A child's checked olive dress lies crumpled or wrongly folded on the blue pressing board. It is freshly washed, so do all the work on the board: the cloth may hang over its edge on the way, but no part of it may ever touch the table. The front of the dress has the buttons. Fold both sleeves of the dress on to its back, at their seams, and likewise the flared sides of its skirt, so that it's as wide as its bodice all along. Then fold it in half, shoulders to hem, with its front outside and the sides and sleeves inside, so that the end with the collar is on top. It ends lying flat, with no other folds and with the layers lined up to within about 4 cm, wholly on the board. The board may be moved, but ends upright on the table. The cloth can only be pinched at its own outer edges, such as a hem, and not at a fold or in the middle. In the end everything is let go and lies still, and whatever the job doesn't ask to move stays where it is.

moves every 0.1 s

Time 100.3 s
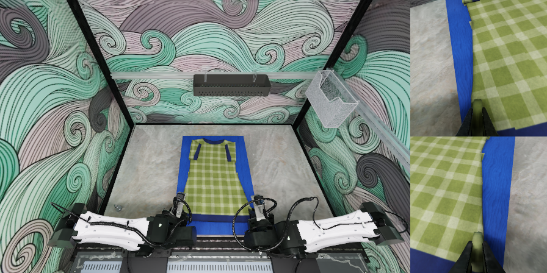C549 R551698314477559577597504525011 L473698317510563577595516475011

R501502499499500505490 L499486499500501525490
R500502499499500506490 L500484499500500524490
R499501499499500508490 L505479500500500523490
R498501499499500510490 L508475501500499522490
R497501498499500512490 L515470501500499518490
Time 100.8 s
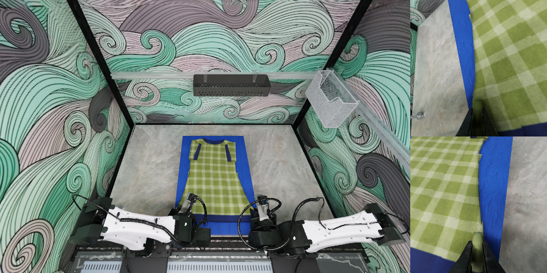C549 R553698314474557578596511525011 L474695315485566574583548473011

R496500498499500514490 L519466503500498516490
R496500498499500514490 L523466504501497511490
R495501498499499513490 L523467505501496507490
R495501498499499511490 L522471505501494503490
R495501498499499509490 L523473505501492499490
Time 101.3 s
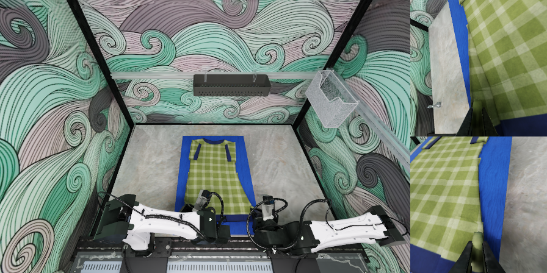C549 R553697314466553578594524524011 L483687314472567569577559475011

R494501498499499507490 L524477506502491496490
R494501498499499507490 L524481506503490494490
R494502498499499506490 L523486506504490493490
R494502498499499505490 L522489506506490492490
R494502498499499504490 L516490506506492493490
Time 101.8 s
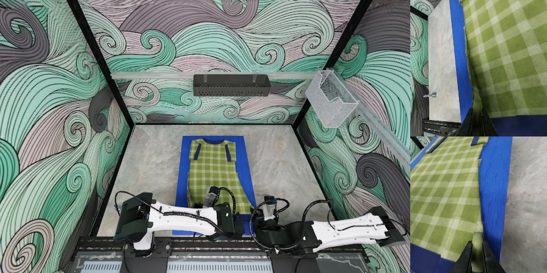C549 R553697314464552578593528524011 L491686314466569564581556484011

R494502497499499503490 L513492507510496495490
R495502497499499503490 L512493507513499496490
R495502497499499503490 L513494508515501498490
R495502497499499503490 L512492509514502498490
R495502497498499503490 L512491509516505499490
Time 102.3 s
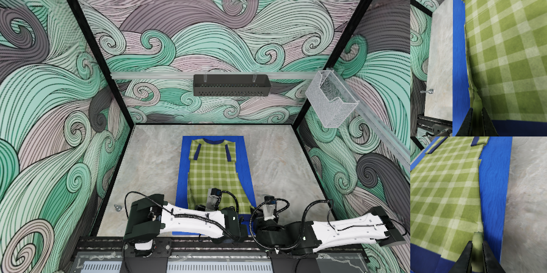C549 R553697314464551578593529524011 L492689313462566565582556491011

R495502497498499503490 L511491509518507500490
R495502497498499503490 L511492509520508502490
R495502497498499503490 L511492510519508502490
R495502497498499503490 L511489510515507500490
R495502497498499503490 L511486510512506498490
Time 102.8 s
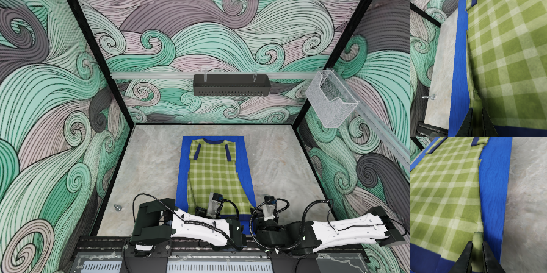C549 R553697314464551578593529524011 L493691313462556574580560495011

R495502497498499503490 L511484509510506497490
R495502497498499503490 L510485508509506498490
R495502497498499503490 L510485508508506498490
R495502497498499503490 L510486508508505498490
R495502497498499503490 L509487507507505498490
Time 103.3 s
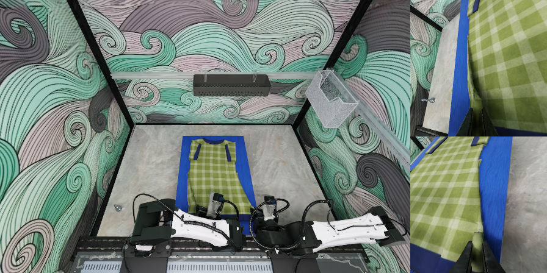C549 R553697314464551578593529524011 L493690314464553577580560496011

R495502497498499502490 L508489505506504498490
R495502497498499502490 L507491504504503498490
R495502497498499503490 L504494503
R495502497498499502490 L502497502
R495502497498499502490
